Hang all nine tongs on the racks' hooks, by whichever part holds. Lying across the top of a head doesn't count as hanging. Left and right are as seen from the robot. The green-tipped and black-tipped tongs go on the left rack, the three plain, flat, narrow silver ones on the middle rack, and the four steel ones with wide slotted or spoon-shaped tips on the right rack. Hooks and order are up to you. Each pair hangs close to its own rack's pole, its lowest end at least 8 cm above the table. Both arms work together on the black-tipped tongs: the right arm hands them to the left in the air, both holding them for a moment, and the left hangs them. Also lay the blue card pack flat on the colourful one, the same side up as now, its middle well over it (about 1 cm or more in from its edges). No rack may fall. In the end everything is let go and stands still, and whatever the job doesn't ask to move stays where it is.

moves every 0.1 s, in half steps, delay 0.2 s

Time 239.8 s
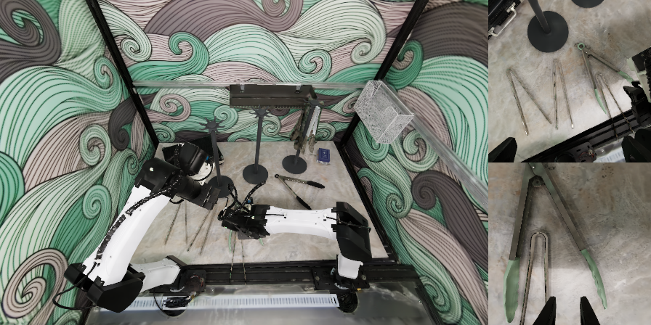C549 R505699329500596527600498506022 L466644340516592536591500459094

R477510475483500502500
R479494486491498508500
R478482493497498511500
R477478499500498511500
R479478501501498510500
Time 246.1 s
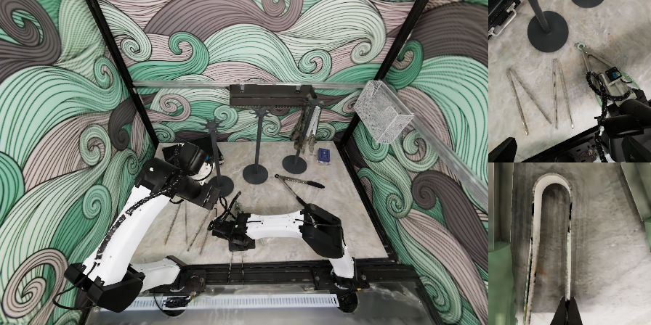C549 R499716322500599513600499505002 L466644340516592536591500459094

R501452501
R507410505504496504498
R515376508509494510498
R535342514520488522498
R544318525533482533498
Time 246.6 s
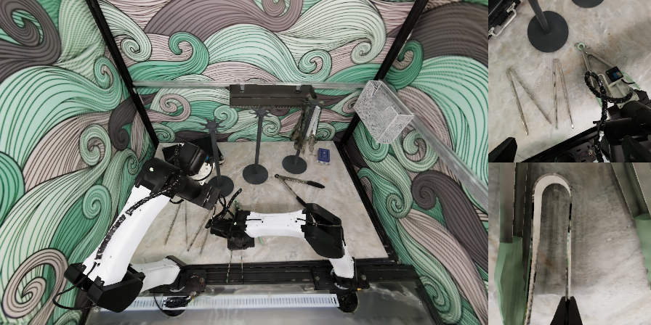C549 R500709322501599513600498505002 L466644340516592536591500459094

R564324537546476542498
R580348546553474543498
R582372571560472542498
R563376595567472547498
R540382623572470546498
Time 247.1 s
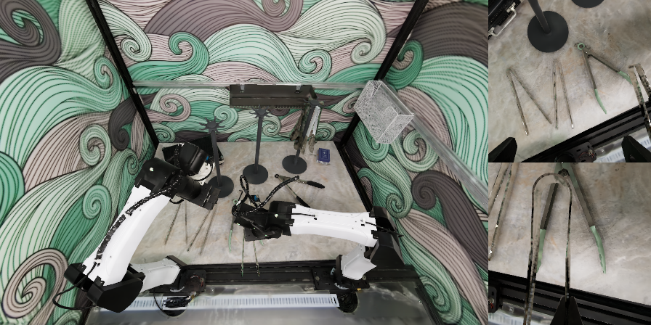C549 R513678325474591531596520520002 L466644340516592536591500459094

R527384638573470541498
R509392652574470536498
R498396654572466531498
R494392650572464529498
R495382646574462527498
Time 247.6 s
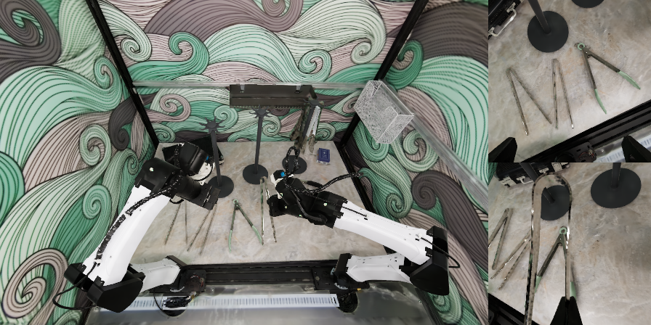C549 R525664352454569556588529537002 L466644340516592536591500459094

R503374639578460526498
R510368632581460523498
R519350621588460522498
R525334613593458521498
R524324603594460520498
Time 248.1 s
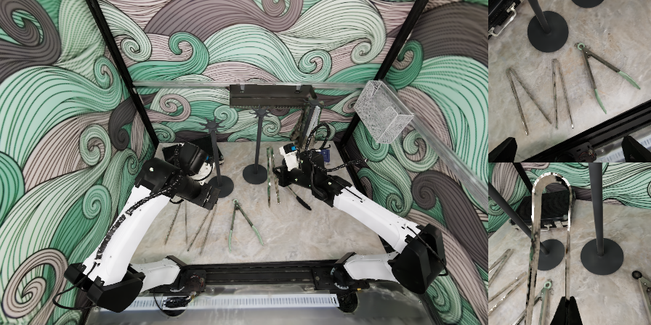C549 R532654382440545566579524556002 L466644340516592536591500459094

R521324594593462518498
R507348575584464515498
R497372562576468512498
R486404538559476508498
R481422520549482506498
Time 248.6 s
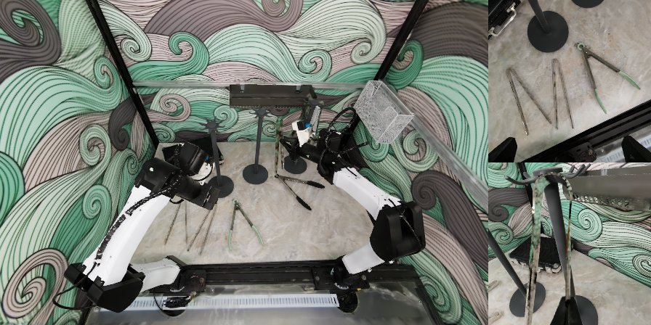C549 R538636405427514567568508573002 L466644340516592536591500459094

R486432502539488505498
R492434497534492504498
R497438494530496503498
R499440493528496504498
R500446494527496503498
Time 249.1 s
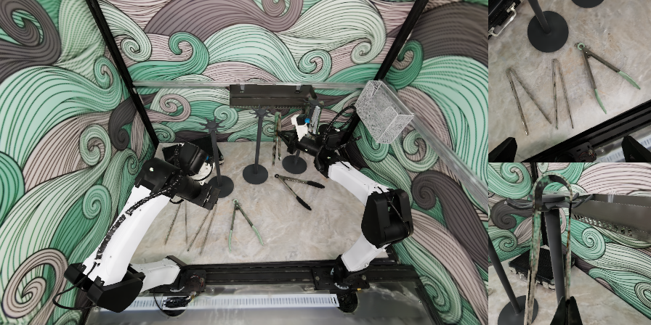C549 R536633409423506563563502577002 L466644340516592536591500459094

R500448494524498502498
R500450494524498502498
R500450494524498502498
R502452496524498502498
R502450496524498502498
R502450496524498502498
R502452496524498502498
R502452496524498502498
R500452494524498502498
R500452494523498501498
R502452496523498501498
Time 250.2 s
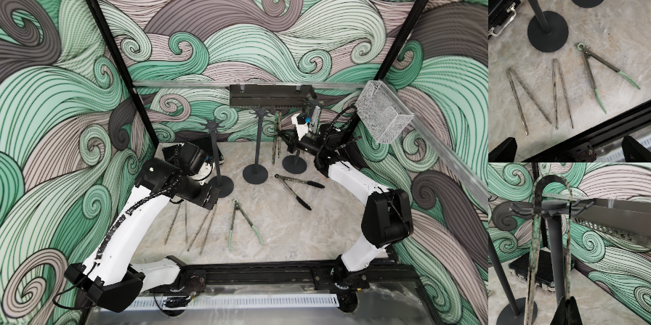C549 R536632409422505563563501578002 L466644340516592536591500459094

R502454496523498501498
R502454496521498502498
R500456494521498502498
R502454496521498502498
R502456496521498502498
R502456496521498502498
R500456494521498502498
R500454494521498502498
R502454496521498502498
R497448494521500502498
R493442495521500502498
R487436495522502504498
R483434496521502502498
R480442502521504502498
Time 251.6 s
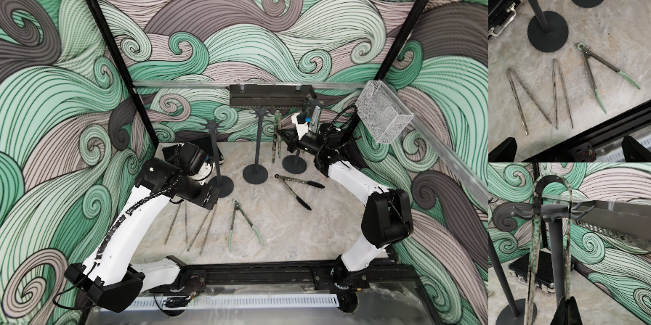C549 R535630409422504563563500578002 L466644340516592536591500459094

R483448508518504502498
R482460516517504501498
R479468522515504502498
R476474524515502502498
R475474523517502501498
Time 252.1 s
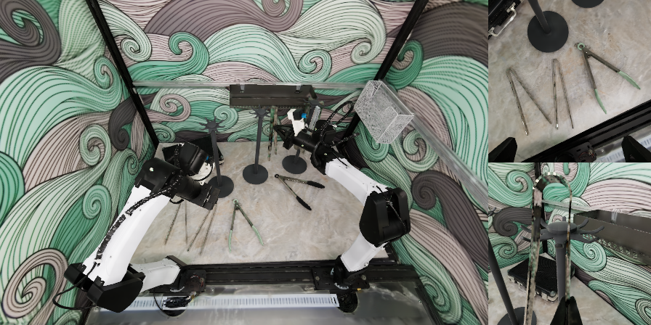C549 R530627411423502563563498577002 L466644340516592536591500459094

R481480520518502502498
R484488518518502502498
R491500511520502504498
R495504507522502504498
R499500501521502502498
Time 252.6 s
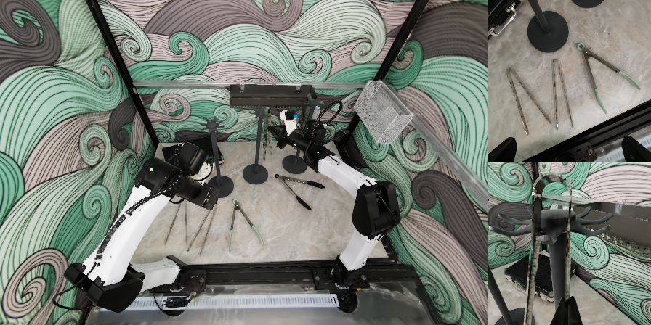C549 R526632415423504563563499578002 L466644340516592536591500459094

R499510501518502502498
R499512501515502502498
R499514501515502502498
R499512501513502502498
R500506500513502502498
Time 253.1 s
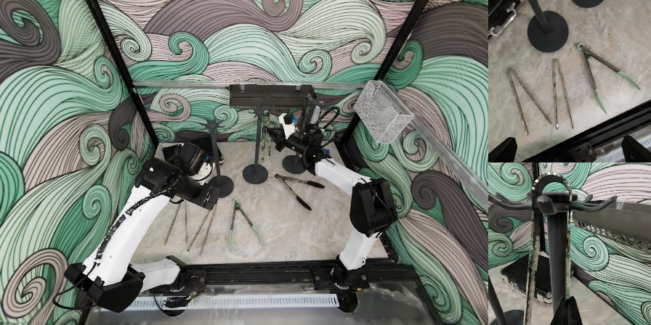C549 R526636415423501563563497577002 L466644340516592536591500459094

R500510500511502500498
R500514500508502500498
R499520501508502500498
R499524501507502499498
R499524501
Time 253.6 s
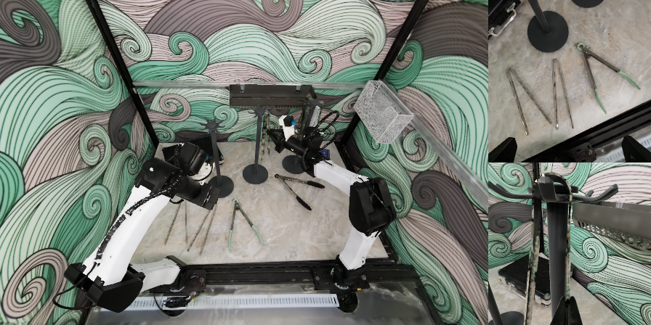C549 R526637416423498564564495577002 L466644340516592536591500459094

R499522501
R497522500
R497522500
R497522500
R497522500
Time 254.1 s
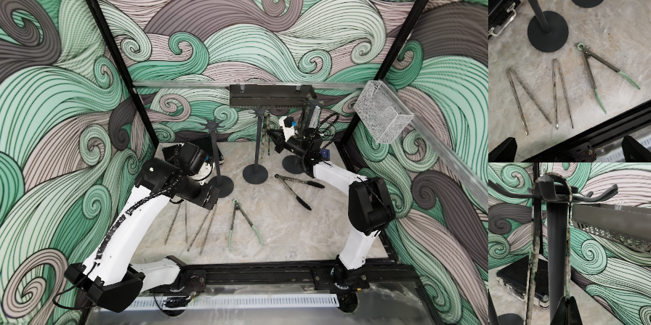C549 R526637416423497564564494577002 L466644340516592536591500459094

R497522500
R497522500
R497522500
R496520498
R496520498494498497498
R496520498494498497498
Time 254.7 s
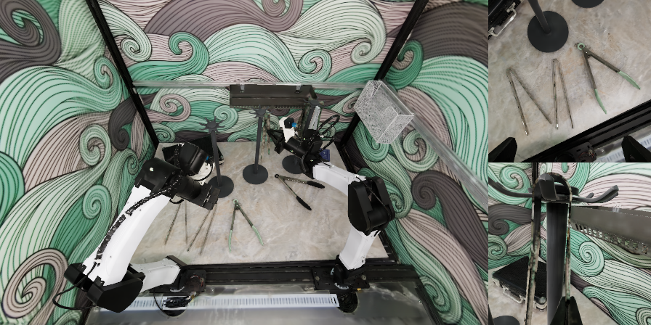C549 R526637416424495565565492575002 L466644340516592536591500459094

R496520498494498497498
R496520498494498497498
R496522498494498497498
R496522498494498497498
R496520498494498497498
R496520498494496497498
R496520498494496497498
R496520498494496497498
R496520498494498497498
R496520498494498497498
R497520500494498497498
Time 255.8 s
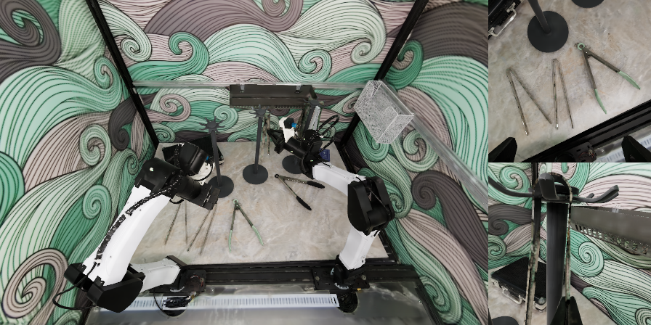C549 R526637416424494565565491575002 L466644340516592536591500459094

R497520500494498497498
R497520500493498498498
R497510500493498498520
R496500498493498498520
R499498499494498497515
R502476496
R521460481508498503500
R537454466513498505500
R555452450513500505500
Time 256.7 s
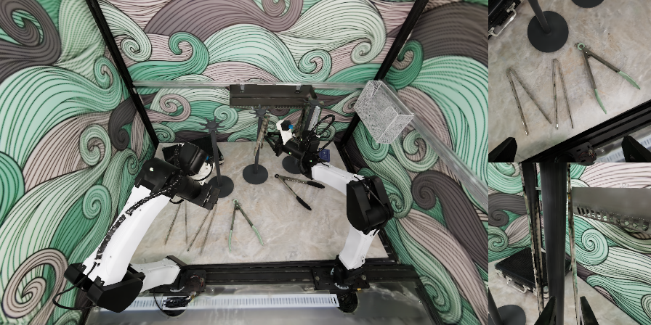C549 R525644416424503565564496576021 L466644340516592536591500459094

R566430442517500506500
R567422446514504501500
R560436453507506493500
R550482462488510481500
R547524471473516471500
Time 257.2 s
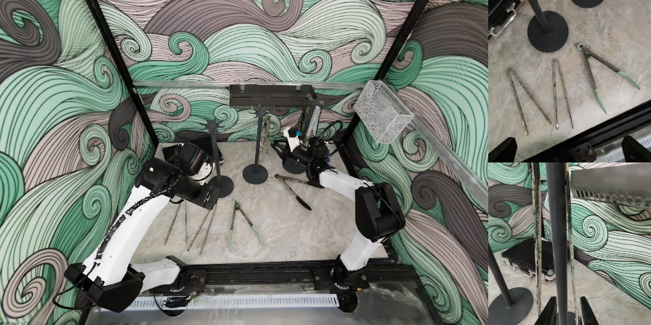C549 R534647408425509565565498576021 L466644340516592536591500459094

R549556479459520461505
R553568484452524457505
R556560490452526454508
R558554493454526456505
R563560494451526453507
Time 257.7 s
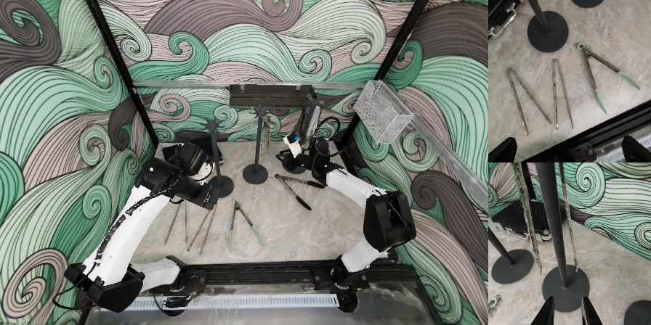C549 R542664403437546563572504569028 L466644340516592536591500459094

R561576490445524452505
R559578478443524452507
R555570468443522452505
R551558458445522452500
R549552453445522452500
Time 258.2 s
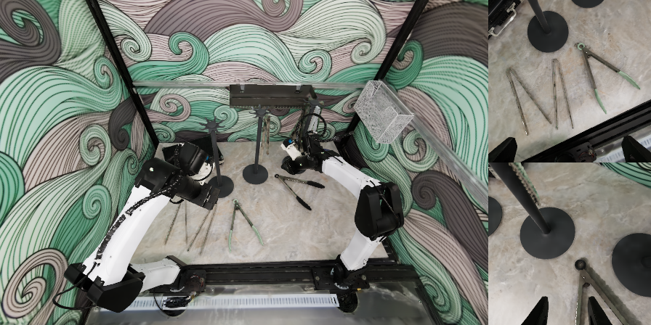C549 R552683399465583544582505557038 L466644340516592536591500459094

R547550457448522455500
R547550462452524460500
R545548481463522466500
R541542498471518472500
R530522515487514482500
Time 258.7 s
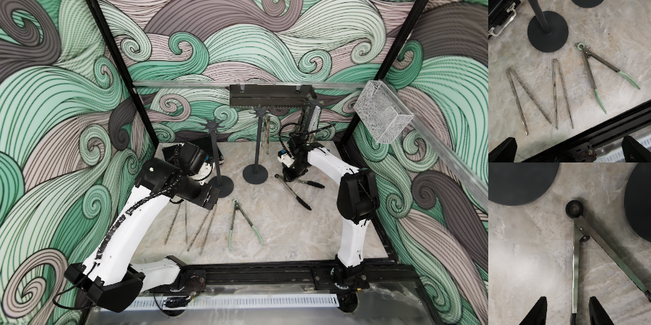C549 R558699391494599512587500549038 L466644340516592536591500459094

R522504526498512491500
R513484523506510497500
R508472523508508500500
R506470521508508500500
R506472521508508500500
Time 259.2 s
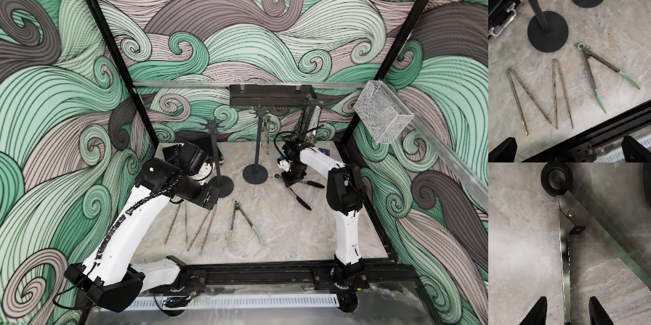C549 R561706391502600502588497548038 L466644340516592536591500459094

R508474520508508500500
R506476519507508502500
R506476519508508503500
R506476519508508503500
R506476519508508503500
R506476519508508503500
R506476519508508503500
R503476519508506503500
R502478514507504502500
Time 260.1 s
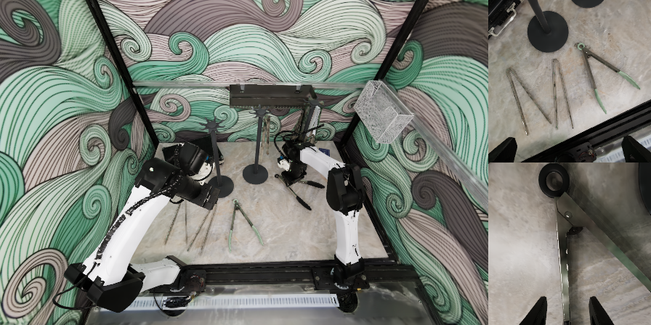C549 R561705392502600503589496546038 L466644340516592536591500459094

R500484508
R500488503
R500488503
R500488503
R500488503
R500488503
R500488503
R500490503
R500490503
R501492501
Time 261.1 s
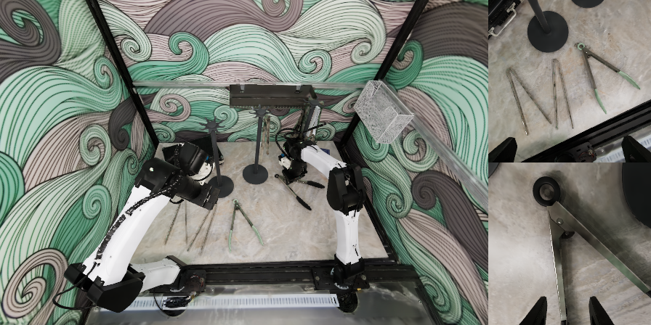C549 R562703394502600505589496545038 L466644340516592536591500459094

R501492501
R501492501
R501492501
R502494496
R502496490
R502496487
R502498482503496500500
R501494480
R501490486506496500500
R499490487506494500500
R498494486506494500500
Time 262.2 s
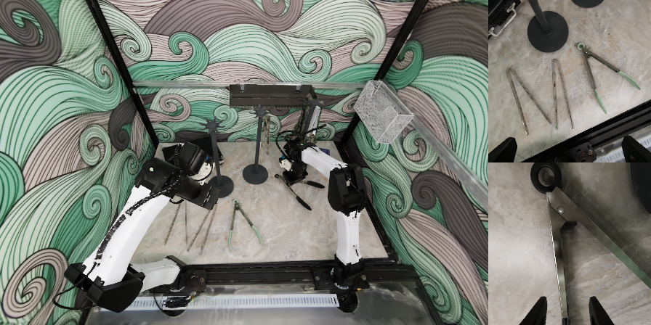C549 R563705390502600503589496545038 L466644340516592536591500459094

R499496484504494502500
R499496484504494502505
R498494486506492500505
R496494484504492502500
R496498484504492502500
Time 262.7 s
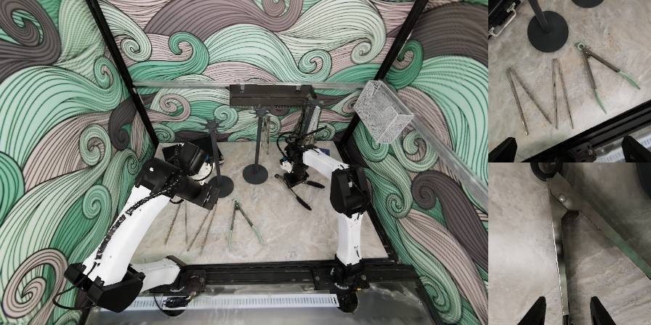C549 R563705388502600504589496545043 L466644340516592536591500459094

R496500484504492502500
R495502486504490502500
R493502490504492502500
R493504493506492500500
R492504494506492500500
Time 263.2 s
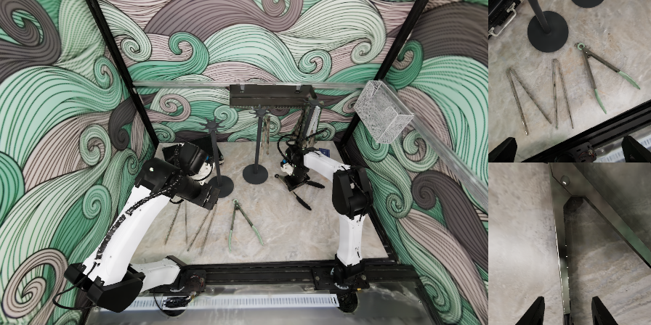C549 R564707386502600503589496546043 L466644340516592536591500459094

R492508494504492502500
R493508495504492502500
R494508497504494502500
R495510494503494500500
R495514494503494500500
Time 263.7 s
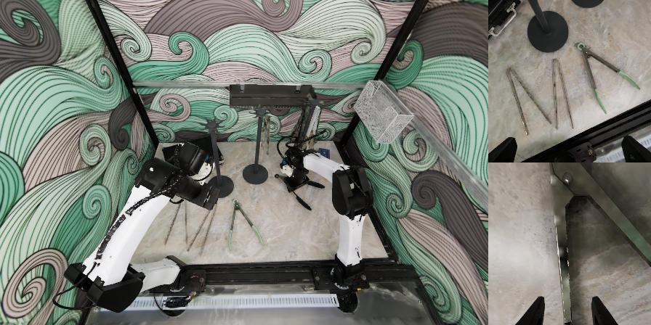C549 R564709386502600504589496546043 L466644340516592536591500459094

R495514494503494500500
R495518494503494500500
R495518494503494500500
R495518494500494500500
R495520494500494500500
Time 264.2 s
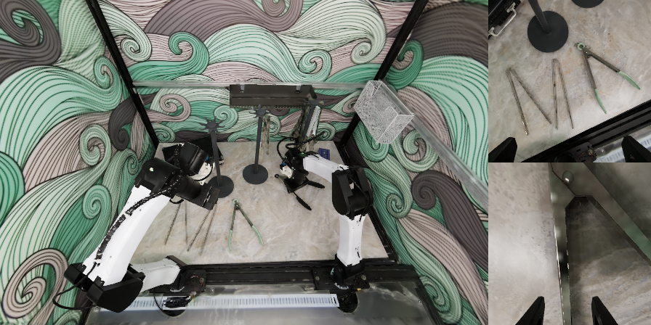C549 R564711386502600506589496546043 L466644340516592536591500459094

R495524494500494500500
R496526493499494499500
R496532490499494499500
R496534490499494499500
R496536487496494498500
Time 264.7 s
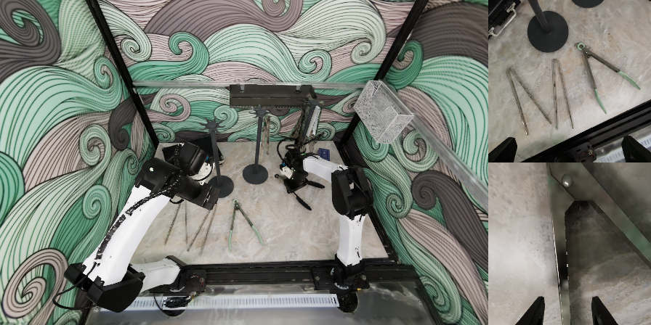C549 R564712387501600507589496546043 L466644340516592536591500459094

R496536490496494498500
R496538490496494498500
R496540487496494498500
R498542486494494497500
R496542487496494498500
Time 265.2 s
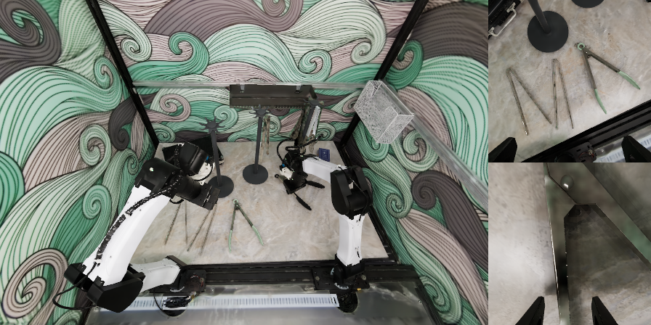C549 R564715387501600508589495546043 L466644340516592536591500459094

R496540487496494498500
R500500500500500500500
hold
R500500500
hold
R496496498499494499460
R497494500494490497460
R497496500494492497479
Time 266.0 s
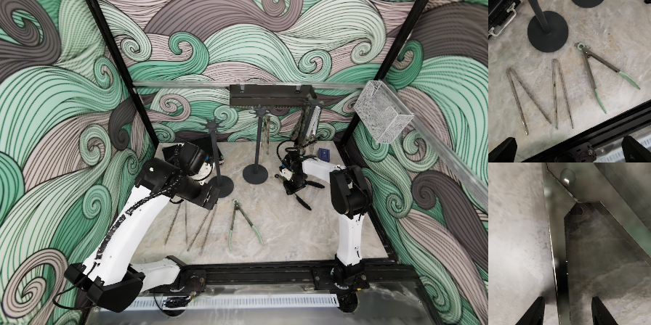C549 R564716387501600508589495546022 L466644340516592536591500459094

R497502497497492497489
R496488493496492498489
R496466493496494498489
R491422490501492504490
R482386487507490510490
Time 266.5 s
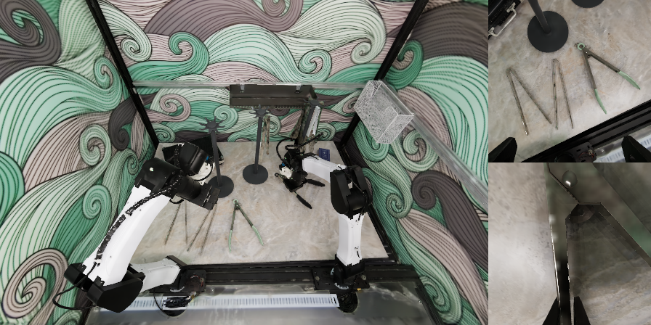C549 R564713387502600506588496547011 L466644340516592536591500459094

R462356473516486526490 L505504506507508493500
R444334462525482539490 L512508513515516489500
R421348450533476554490 L524514524526528478500
R405376438537472564490 L534512534538538470500
R394412429534468569490 L549508545550548462500
